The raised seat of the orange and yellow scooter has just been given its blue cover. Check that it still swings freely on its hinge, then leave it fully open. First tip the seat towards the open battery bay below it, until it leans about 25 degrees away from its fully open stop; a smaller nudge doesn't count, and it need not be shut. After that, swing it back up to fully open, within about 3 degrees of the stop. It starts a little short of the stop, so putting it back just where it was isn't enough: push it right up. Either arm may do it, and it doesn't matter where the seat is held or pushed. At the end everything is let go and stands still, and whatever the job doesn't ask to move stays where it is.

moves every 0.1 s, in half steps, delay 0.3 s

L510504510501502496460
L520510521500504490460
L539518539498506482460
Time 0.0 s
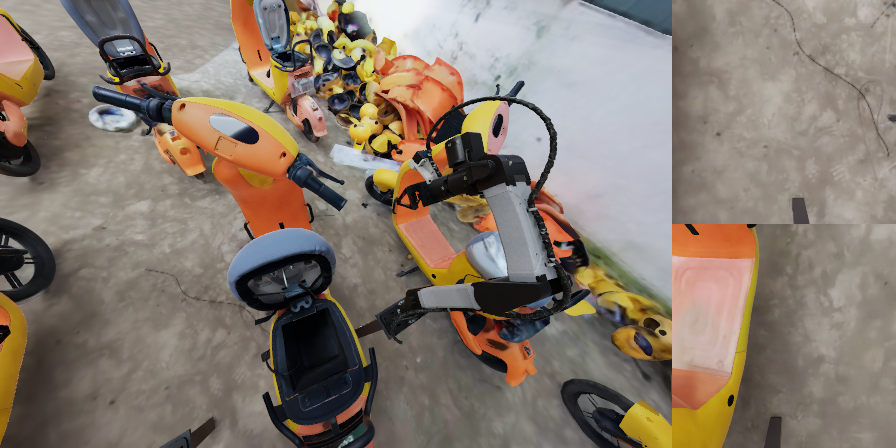C553 R583608359478589540588501547093 L397609257476588541588501548093

L553526553497506472460
L559526555500506468460
L564524555501504467475
L567520555502504465492
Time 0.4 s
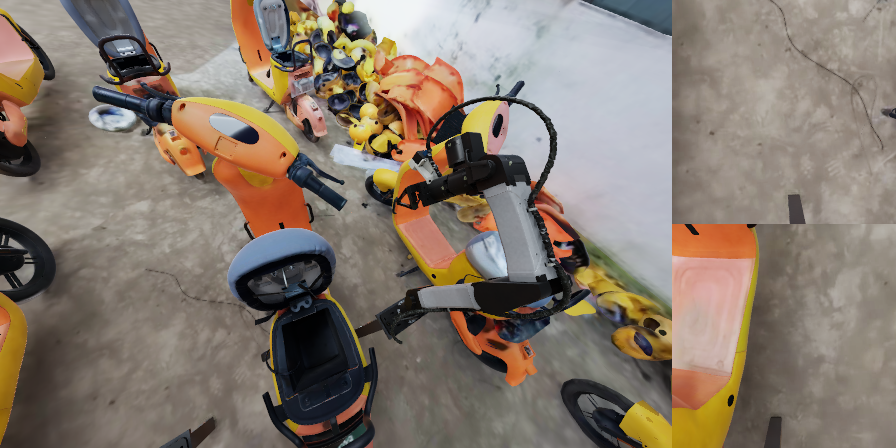C553 R583608359478589540588501547093 L400611261481590540589499545035

L571520560501504462500
L555514547501502470500
L556512550501502470500
L558510554504502469500
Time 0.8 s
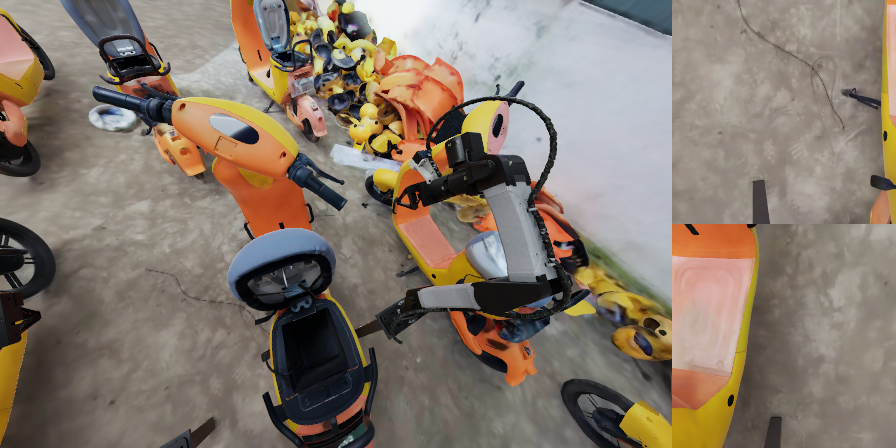C553 R583608359478589540588501547093 L410617271498592538590485540000

L567514565505506465500
L553510553504504469500
L555510554504504469500
L560508558502504468500
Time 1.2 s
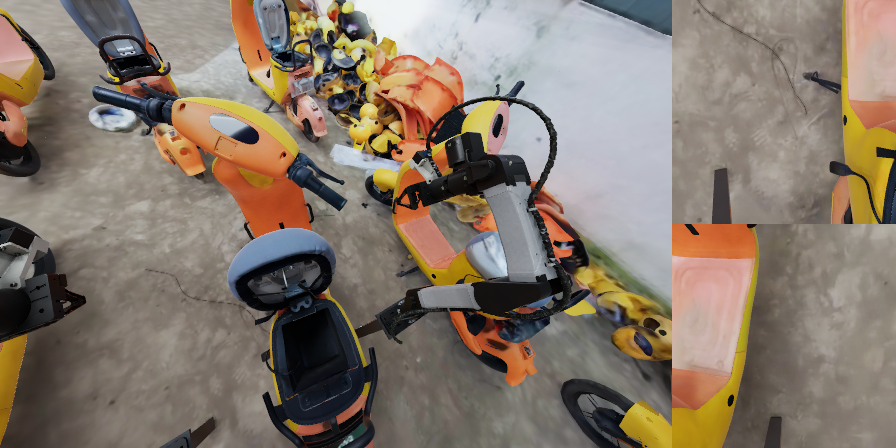C553 R583608359478589540588501547093 L417620278510592537589475538000

L569512566503506463500
L555508554504504469500
L555510554502504468500
L561508556504506466500
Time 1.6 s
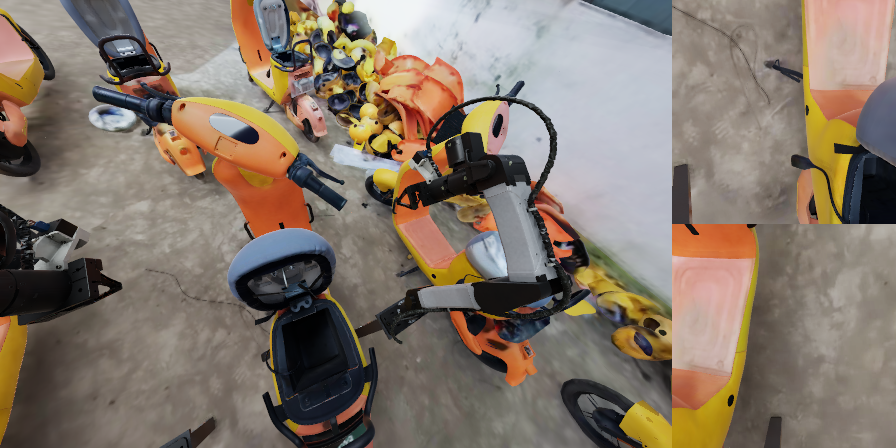C553 R583608359478589540588501547093 L425624286524590535586463535000

L572514565501508462500
L559510552500506468500
L558506554501506467500
L561504556502506465500
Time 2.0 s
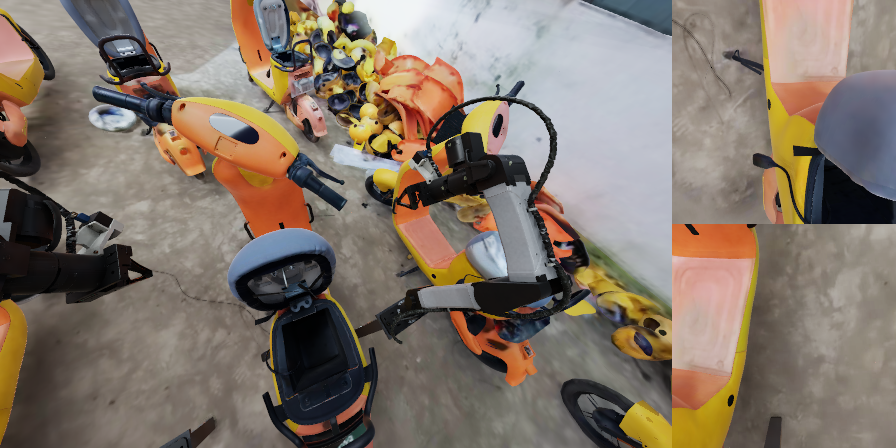C553 R583608359478589540588501547093 L433628294537587534582452533000

L570508564501508462500
L560508550501506467500
L559508552501506467500
L561504553500506464500
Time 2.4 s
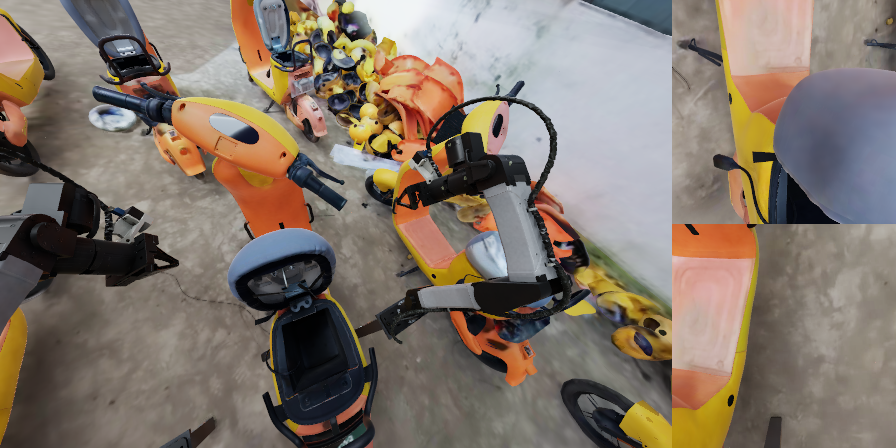C553 R583608359478589540588501547093 L442633303551580531575441530000

L567508565500508461500
L560506550499506466500
L563508545499508466500
L566504545499508463500
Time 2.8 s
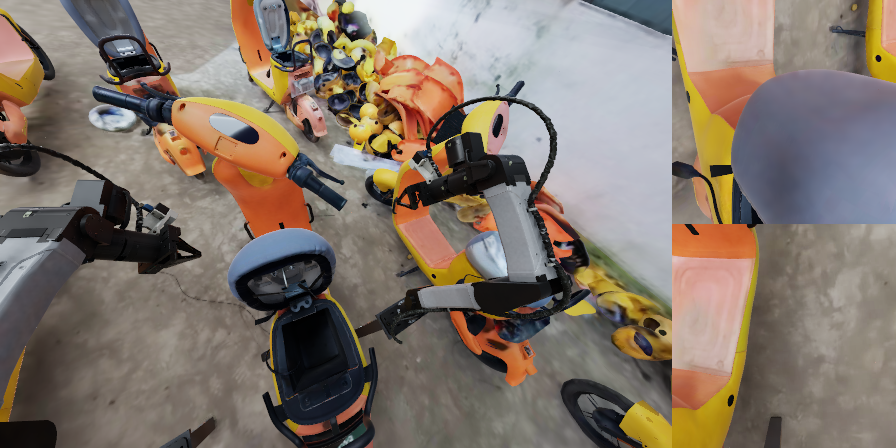C553 R583608359478589540588501547093 L449636311561574529568433528000

L577508554499510458500
L561506539499508466500
L567508529499508466500
L572502525500508464500
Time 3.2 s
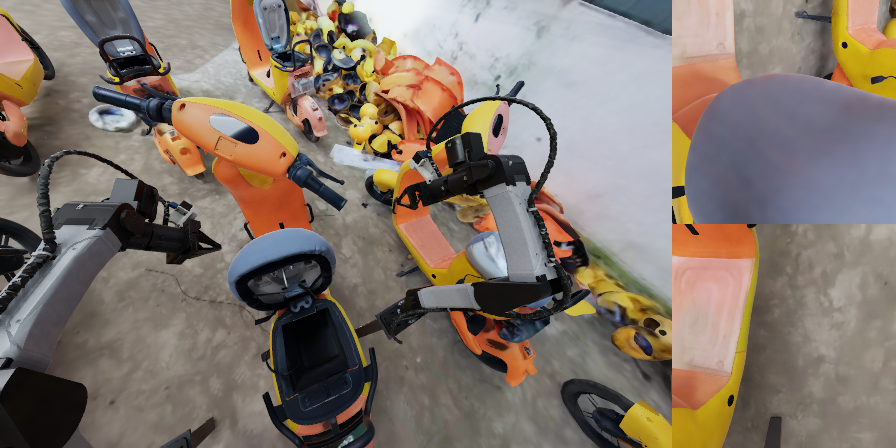C553 R583608359478589540588501547093 L458640318571565525560424526000

L578508524499508463500
L578514507499510466500
L572512491502510472500
L552490473511508481500
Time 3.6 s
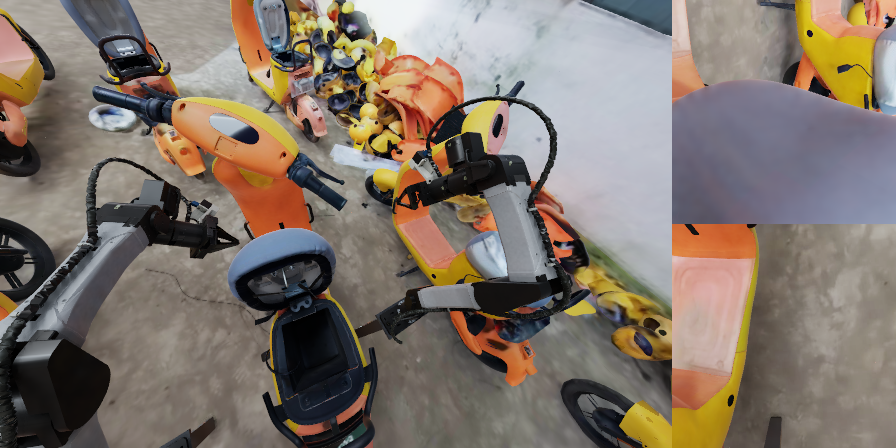C553 R583608359478589540588501547093 L467642324580555524551417523000

L537462463521506490500
L530432445531506497500
L537422424532510500500
L551424404529514500500
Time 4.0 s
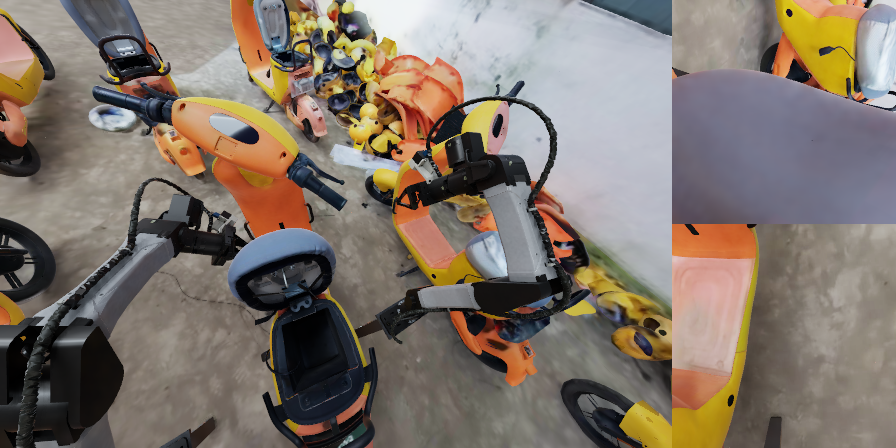C553 R583608359478589540588501547093 L476649323585548521544413522000

L561434392529516500500
L571448389526520501500
L572456394522522500500
L566466410518522498500
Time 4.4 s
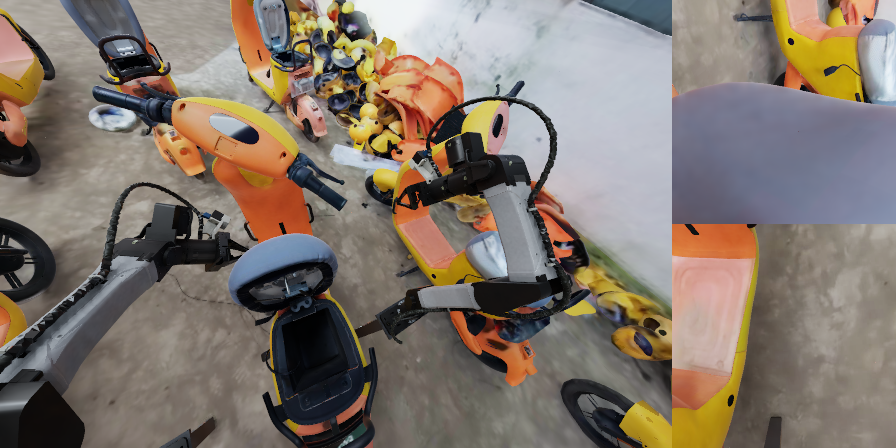C553 R583608359478589540588501547093 L476643316580550532550414508000

L559474424516520498500
L552482431511518498500
L547484442508518496500
L537488460502516494500
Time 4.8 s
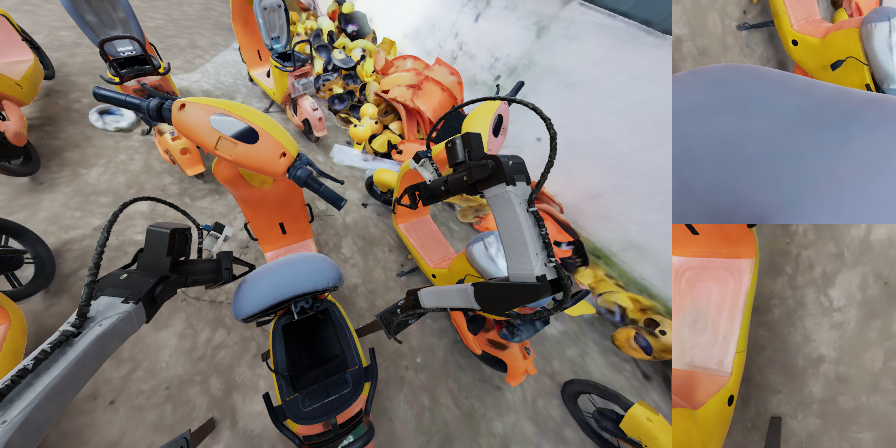C553 R583608359478589540588501547093 L481638304578550537555417496000

L530490474497516491500
L524492482492514490500
L522492489491514489500
L521492495489514488500
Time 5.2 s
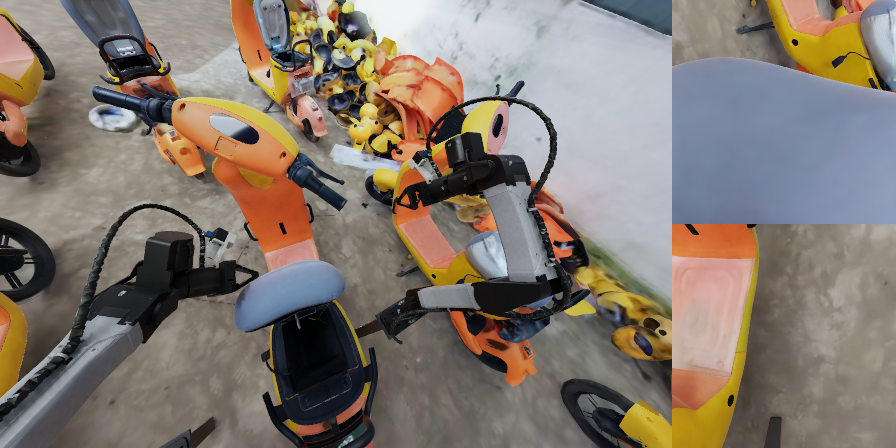C553 R583608359478589540588501547093 L483637301578550538557418491000

L517494497489514488500
L513494495492512490500
L510492492494508491500
L508492491497508493500
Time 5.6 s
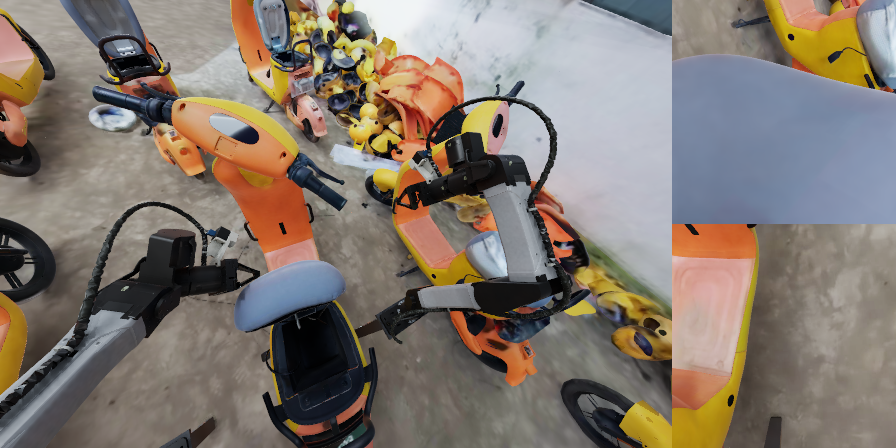C553 R583608359478589540588501547093 L484637301579549535555417492000

L508492491497508493500
L508492491497508493500
L510492492497508493500
L510492492497508493500
L508492491497506493500
L506494492499506494500
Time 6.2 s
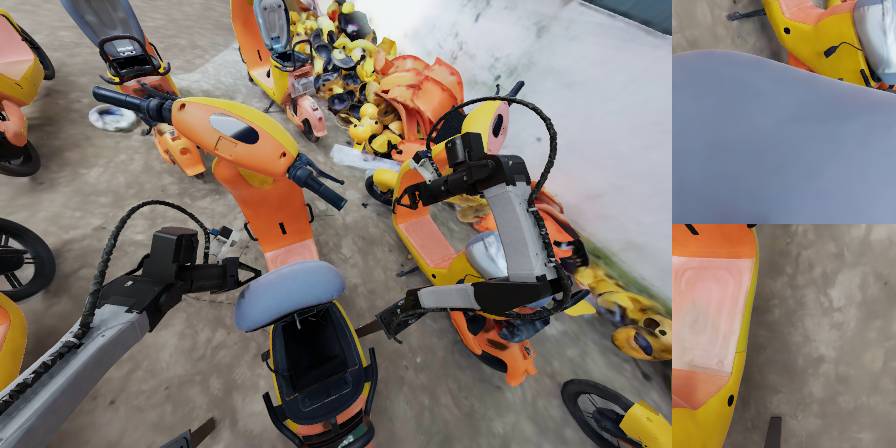C553 R583608359478589540588501547093 L485637301581549533554416493000

L507494493499506494500
L508494491499506494500
L508494491499506494500
L506494492499506494500
L506494492499506494500
L506494492499506494500
L508494491499506494500
L508494491499506494500
L507494493498506496500
L504496493498504496500
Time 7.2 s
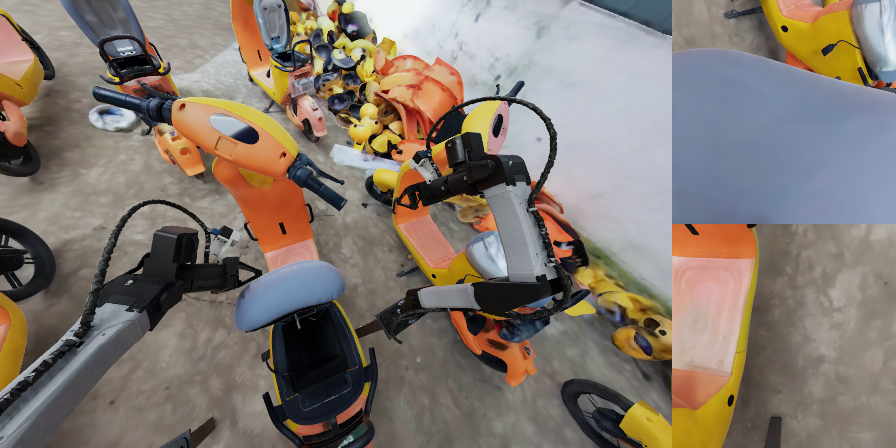C553 R583608359478589540588501547093 L485637301581548533553416493000

L504496493498504496500
L504496493498504496500
L504496493498504496500
L504496493498504496500
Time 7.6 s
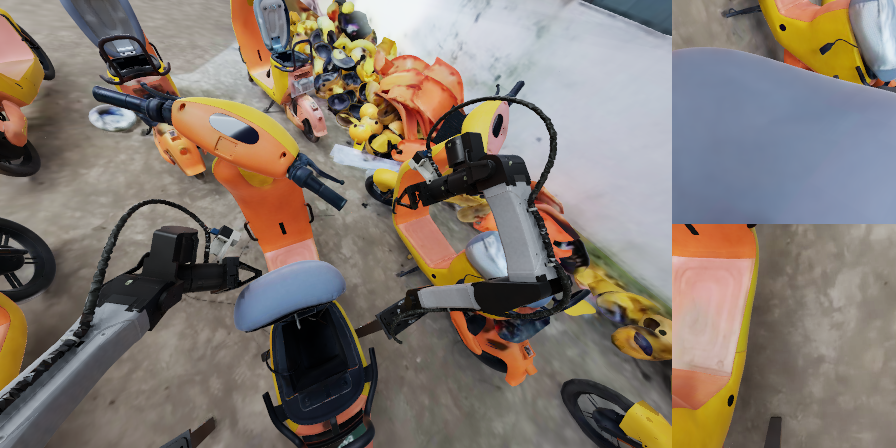C553 R583608359478589540588501547093 L485637301582548532553415493000

L504496493498504496500
L504496493498504496500
L504496493
L503498495
L503500495
L503500495
L503502495
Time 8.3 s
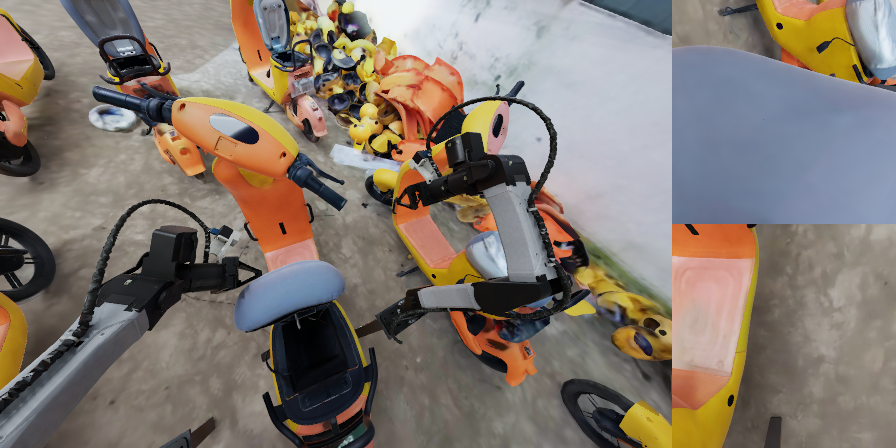C553 R583608359478589540588501547093 L485636301582547532552415492000

L492496490500498500500
L481488485502496501500
L462476467503490502500
L448464448505486503500
L441460441508484506500
L442460439510484507500
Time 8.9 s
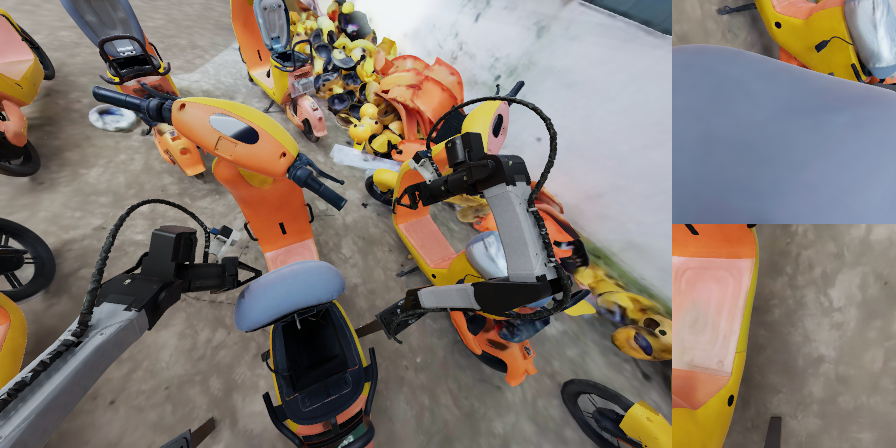C553 R583608359478589540588501547093 L484636300583547531551415493000

L441468441510484507500
L439474437507482507500
L454486454504486508500
L469494445506484509500
